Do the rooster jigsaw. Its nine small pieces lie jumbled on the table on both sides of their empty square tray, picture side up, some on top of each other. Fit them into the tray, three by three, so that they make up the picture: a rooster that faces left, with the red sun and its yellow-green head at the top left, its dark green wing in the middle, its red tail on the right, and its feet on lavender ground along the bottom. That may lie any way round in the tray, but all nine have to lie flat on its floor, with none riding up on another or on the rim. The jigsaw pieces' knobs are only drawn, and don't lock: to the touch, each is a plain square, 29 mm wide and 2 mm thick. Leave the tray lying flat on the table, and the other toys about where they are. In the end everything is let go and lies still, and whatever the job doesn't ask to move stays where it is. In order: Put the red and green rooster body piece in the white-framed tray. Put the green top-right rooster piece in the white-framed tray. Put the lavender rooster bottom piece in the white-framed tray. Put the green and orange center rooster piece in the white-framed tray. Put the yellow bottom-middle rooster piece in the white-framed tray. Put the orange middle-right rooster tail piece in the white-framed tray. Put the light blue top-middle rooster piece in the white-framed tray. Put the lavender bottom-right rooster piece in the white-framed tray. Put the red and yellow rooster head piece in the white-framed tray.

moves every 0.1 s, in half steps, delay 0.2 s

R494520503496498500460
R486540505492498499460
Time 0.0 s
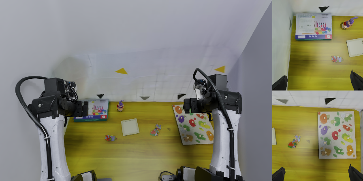C551 R573647344497589545600500505092 L435644337497588547600501505092

R471576510486496497468
R463596511484496497485
R459612509482498496493
R461616509484500495500
R459620509482500494500
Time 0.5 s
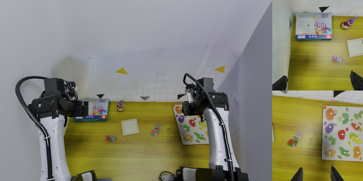C551 R568661347496593537599500511038 L435644337497588547600501505092

R459624509480500494500
R459628511478500496500
R459630511478500496500
R459630511478500496500
R457630510476500496500
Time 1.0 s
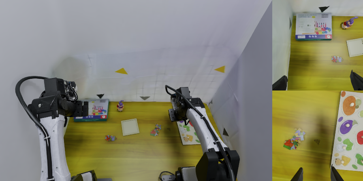C551 R558688350496597525599499517038 L435644337497588547600501505092

R463612507476500496500
R467596505476500494500
R480560504480498496500
R486536505484498497500
R489512515490496499500
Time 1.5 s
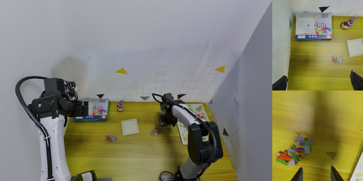C551 R550713351498600507598500521038 L435644337497588547600501505092

R484502521492496501500
R482504519494494501500
R483506517496494502500
R483506517
R483506515504496502500
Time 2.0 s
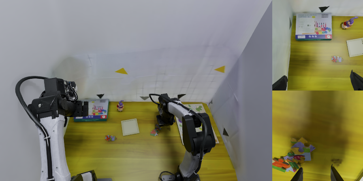C551 R549717351500600498597501522038 L435644337497588547600501505092

R485500515504498502500
R487498511
R491498509
R491498509
R491498509
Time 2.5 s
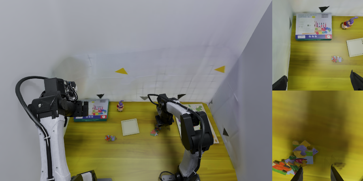C551 R548719352500600496597501524038 L435644337497588547600501505092

R491498509
R491496509
R493496509
R495496508
R498498504
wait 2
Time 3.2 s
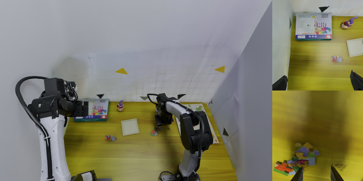C551 R547719353500600497597501525038 L435644337497588547600501505092

R490504497
R480508494502500500500
R477510490
R479514484500500498500
R492522481
R502528478494502496500
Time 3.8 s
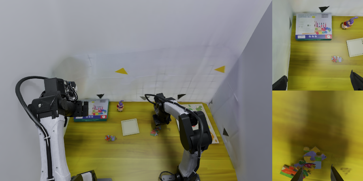C551 R543719354499600499597501526038 L435644337497588547600501505092

R510532475492504495500
R510534477492504495500
R510528477492502495500
R510524477492502495500
R510518477494502496500
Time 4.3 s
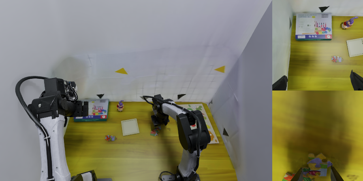C551 R541722354498600501597501526038 L435644337497588547600501505092

R510516477494500496500
R510514477494500496500
R510512479494500496500
R510512479494500496500
R507508485
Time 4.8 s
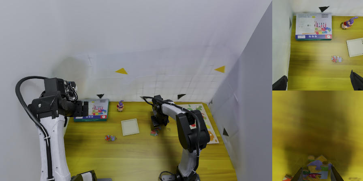C551 R541723354499600501597501525038 L435644337497588547600501505092

R505504490
R505504490
R505504490
R505504492
R505504492
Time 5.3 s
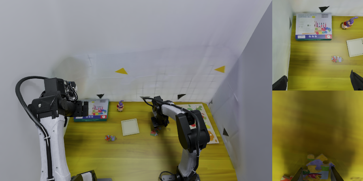C551 R541724352499600499597501526038 L435644337497588547600501505092

R505504492
R504502494
R504502496
R504502496
R504502496
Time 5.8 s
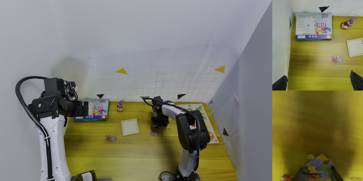C551 R541724352499600500597501526038 L435644337497588547600501505092

R504502496
R502502496
R502502496
R502502496
R502502496
R502502496
R502502496
R502502496498500500486
R502502496498500500486
R502504498498500500493
R502504498
R502504498
hold
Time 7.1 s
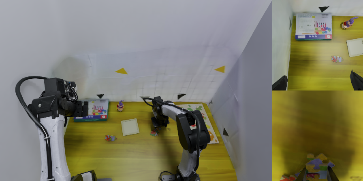C551 R542724352500600500597500526029 L435644337497588547600501505092

R500504498498500500506
hold
R495482516506500503500
R489460533512500505500
R473454536512500503500
R454448542514502505500
R423440552516502505500
R403440550514504505500
R387444549514506505500
R381448550516508505500
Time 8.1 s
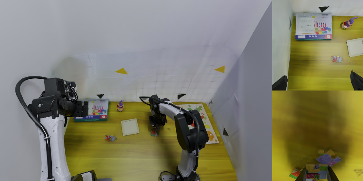C551 R536720352501600497596500526029 L435644337497588547600501505092

R379458548514510505500
R378464546512510505500
R392472543510510505500
R404474540510510505500
R433478532512510505500
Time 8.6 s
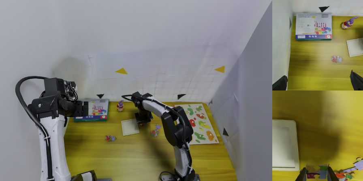C551 R515717355503600495596498526029 L435644337497588547600501505092

R453482528513510507500
R468484523513508509500
R472486524513506509500
R474490520513504509500
R475494512511502507500
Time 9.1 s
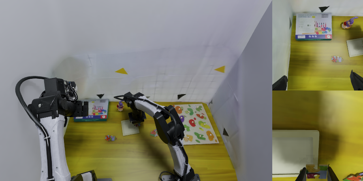C551 R507718356505600494598497522029 L435644337497588547600501505092

R477496508509502507500
R477494510511500507500
R479488512509500507500
R481482514509500507500
R480478518511500507500
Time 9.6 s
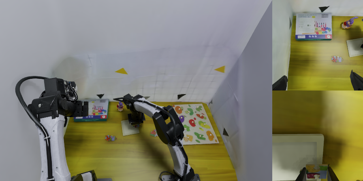C551 R506721355504600496598497521029 L435644337497588547600501505092

R480478518509500507500
R480476518509500507500
R480476518511500507500
R480476518509500507500
R485476517509500507500
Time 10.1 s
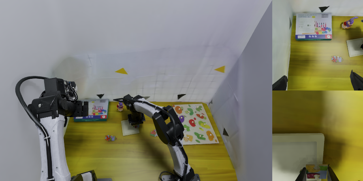C551 R506722355504600496598497521029 L435644337497588547600501505092

R489476517508500505500
R491480513506500504500
R493484509506500504500
R498490502
R500490502
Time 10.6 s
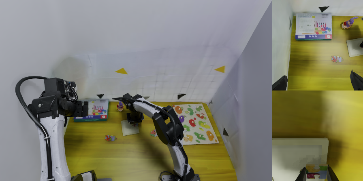C551 R504720357502600499598498521029 L435644337497588547600501505092

R502494498
hold
R502504496
R502506496
R504506496
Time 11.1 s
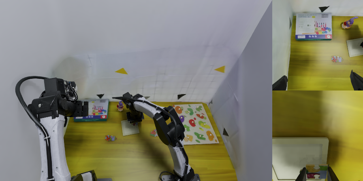C551 R503718357500600501598500521029 L435644337497588547600501505092

R504506496
R504506494
R502504496
hold
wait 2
R496502496
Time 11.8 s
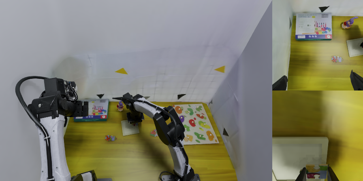C551 R504719357501600500598499521029 L435644337497588547600501505092

R493504491
R491508489
R489512489
R493514491
R495516494
R498514496
R498512496
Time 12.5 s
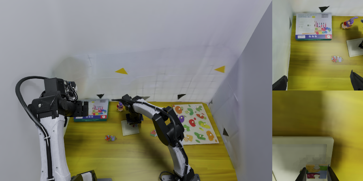C551 R502721356500600501598500521029 L435644337497588547600501505092

R499510494
R499508494
R498508496
R498508496
R498508496
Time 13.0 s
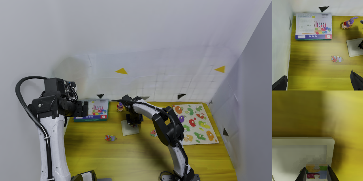C551 R502722355500600501598500521029 L435644337497588547600501505092

R500506498
R500506498
R500506498
R500506498
R500506500
R500506498
R500506500
R500506500
R500506500
R500504500
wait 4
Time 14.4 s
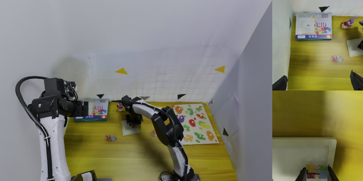C551 R502723355501600500598499521029 L435644337497588547600501505092

R500498502500500500514
R500498502500500500510
hold
R498498502
R498498502
R498496502
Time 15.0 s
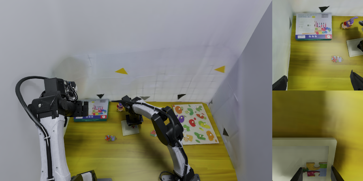C551 R502723355501600500598499521039 L435644337497588547600501505092

hold
R489472515506500504500
R480448526511500509500
R481450508509478507471
R490462481506454503471
R492470473502420496487
R492472475501396494500
R493476507499380494500
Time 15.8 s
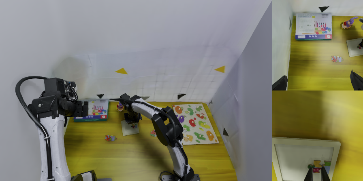C551 R499719357499600503595500531010 L435644337497588547600501505092

R490474543496372496500
R492490545498368498500
R506516529496366498500
R519522512496372496500
R517518511496380498500
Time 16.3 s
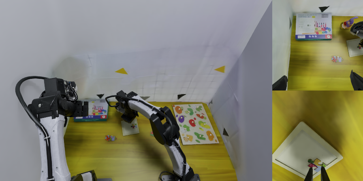C551 R495715359501600501550499586010 L435644337497588547600501505092

R517518510498400498500
R517522508498418498500
R520524506498448500500
R524528500496470498500
R524524496494484497500
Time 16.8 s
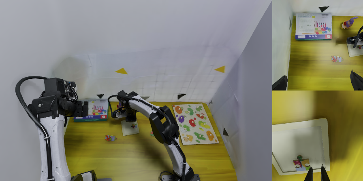C551 R496717361501600501489499599010 L435644337497588547600501505092

R521518494494492497500
R519516494494496497500
R517516493494498497500
R517516493
R517516493
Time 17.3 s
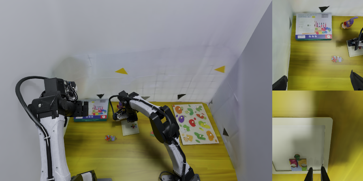C551 R496719362501600502480499598010 L435644337497588547600501505092

R514514495
R508510497
R502504498
hold
hold
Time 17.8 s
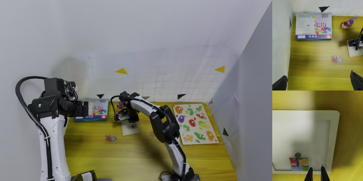C551 R499720361503600500479501598010 L435644337497588547600501505092

hold
hold
R504508500
R508514503
R510518503
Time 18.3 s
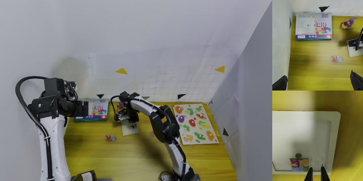C551 R499721361502600499479501598010 L435644337497588547600501505092

R510516503
R506512501
R502508500
R502506500
R502506500
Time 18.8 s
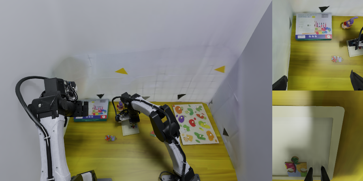C551 R500724362502600499479501598010 L435644337497588547600501505092

R502506500
R502506498
R502504498
R502504498
R502504498500500500505
R502504498500500500505
R502504498
R504504498
R504504498
R504504498
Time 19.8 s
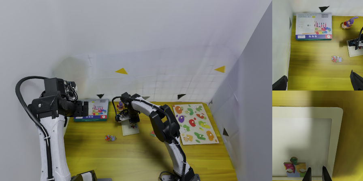C551 R500724362501600500479501598014 L435644337497588547600501505092

R504504498500500498505
R502504498500500498505
R504504496
R504504496
R504504496
R504504496
R504504496498500498505
R504504496498500498505
R504504496
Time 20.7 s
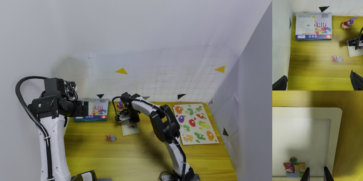C551 R500724362501600500479500598019 L435644337497588547600501505092

R504504498
R504504498
R504504498
R504504498
R504504498
R504504498
R504504498
R504504498
R504504498
R502504498
R502504498
R502504498
R502504498
R502504498
R502504498
R502504498
R502504498
R502504498
R502502498500500498492
R502498498500500500492
R493474509506500503495
R484448521509500507500
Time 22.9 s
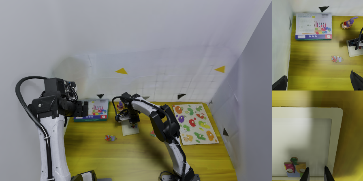C551 R500724362501600500479501598018 L435644337497588547600501505092

R482448523511500507500
R480450526511500509500
R480452526513502509500
R480454524511500509500
R493440513511506509529
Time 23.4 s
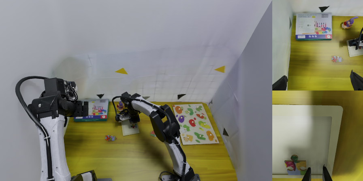C551 R500723362502600500479501598015 L435644337497588547600501505092

R506424503513510507529
R532414481514518505514
R556408461514524505500
R571420450514528505500
R577438444514530503500
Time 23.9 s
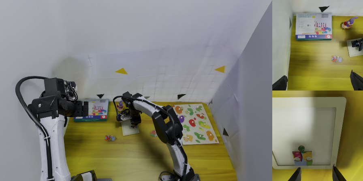C551 R504719359502600500483500598044 L435644337497588547600501505092

R577462442512530501500
R575478440510530501500
R566494451510530501500
R556502459510530499500
R534504481512530501500
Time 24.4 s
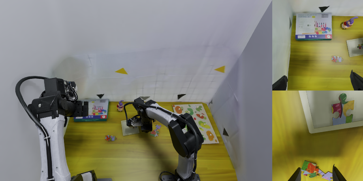C551 R522715345506600500499500600044 L435644337497588546600501505092

R516504497514530501500
R505498512516528503500
R505494512516528501500
R505494512514524501500
R505494510514520503500
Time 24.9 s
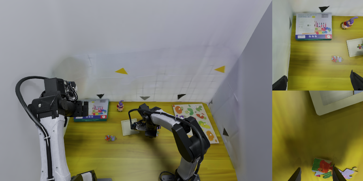C551 R528720340509600502514497599044 L435644337497588546600501505092

R505496512512516503500
R505496510510510505500
R501490510510508505500
R499488508508506503500
R495484508508504503500
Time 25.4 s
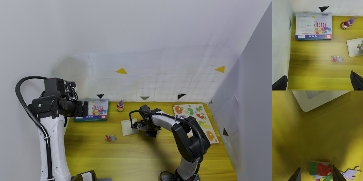C551 R530723341509599505522493597044 L435644337497588546600501505092

R493484509508504505500
R493484507508504505500
R493484507508504505500
R495484508506504504500
R496484506506502503500
R496488504
R498492504
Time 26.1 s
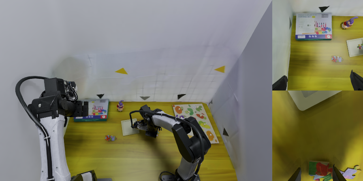C551 R530722341509599506524492597044 L435644337497588546600501505092

R498496502
hold
hold
R496492500502522502500
R496486498503546506500
R492478497505580508500
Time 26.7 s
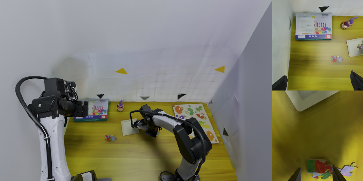C551 R530721342509599508526490596044 L435644337497588546600501505092

R488470497507606509500
R484470503511622511500
R479470506513632511500
R487484509515636511500
R491498511517638511500
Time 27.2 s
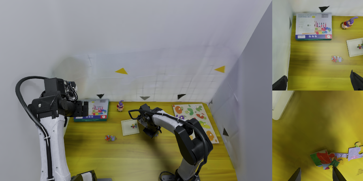C551 R530718340510599505571490569044 L435644337497588546600501505092

R497508510517630511500
R501512508515622511500
R508518503511600507500
R510522497508582505500
R512522499504554502500
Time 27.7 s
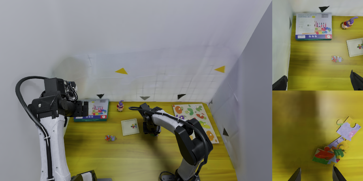C551 R529717340508599508600493497044 L435644337497588546600501505092

R514522499502532500500
R514518499500516498500
R514516497498508498500
R512512497498506496500
R510512497
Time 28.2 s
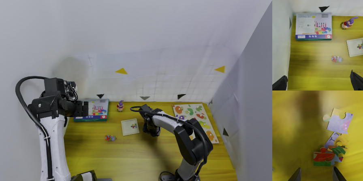C551 R530720340507599509595496470044 L435644337497588546600501505092

R510510499
R510510497
R510510497
R508510499
R504508500
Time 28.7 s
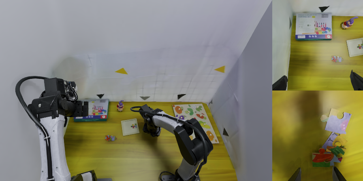C551 R530720340508599510595496468044 L435644337497588546600501505092

R502506500
R500504498
hold
hold
hold
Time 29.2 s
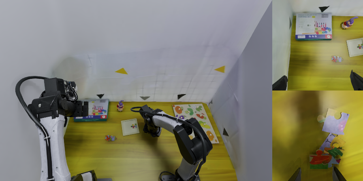C551 R531721340509599509594494468044 L435644337497588546600501505092

R504508502
R509514507
R510518505
R508518501
R504512498
R504508498
R502504498
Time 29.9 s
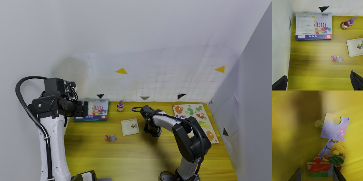C551 R532723341509599509594495466044 L435644337497588546600501505092

R502504498
R502504498
R502504498
R502504498
R502504498
R502504498
R502504498
R502504498
R502504498
R502504498
R502504498
R502504498
R502504498
R502504498
R502504498
R502504498
R502504498498496500480
R502504498498496500480
R502504498498496500491
R502504496
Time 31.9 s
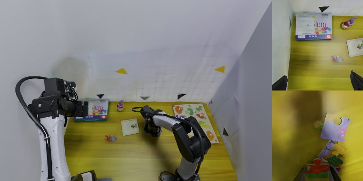C551 R532724341509599509594495466034 L435644337497588546600501505092

R502504496
R502504496
R502504496498500500506
R502504496
R493482513506502504500
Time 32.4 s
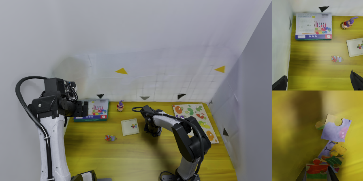C551 R532724342509599509594495468028 L435644337497588546600501505092

R483462529511502507500
R465456529509496507500
R447450532507490507500
R413444533505480506500
R387446526501474506500
R368452523499470508500
R362454522499470510500
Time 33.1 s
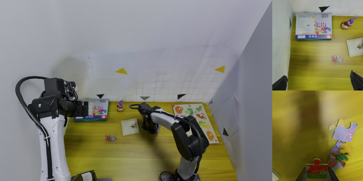C551 R526719345508599509596495472028 L435644337497588546600501505092

R360464520497472508500
R358472516495472508500
R372480513495470508500
R387482510495470510500
R421486503495470510500
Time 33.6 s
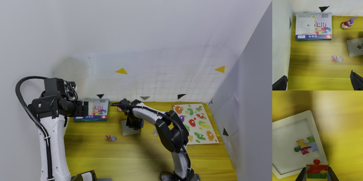C551 R503717348508600504599493492028 L435644337497588546600501505092

R446488497497468512500
R465490491497470512500
R467492491497470512500
R471496487497474510500
R473502484497478510500
